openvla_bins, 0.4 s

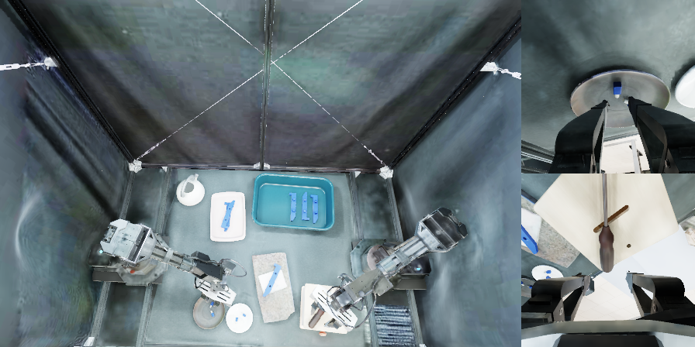R 194 477 979, -26 66 71, 74 61 -29, 46. L -183 485 1119, -17 70 70, 90 39 -17, 19. Camera 1258, 2 -45 -89

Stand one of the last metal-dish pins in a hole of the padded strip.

128 128 128 128 128 128 194 128 132 136 127 131 130 77
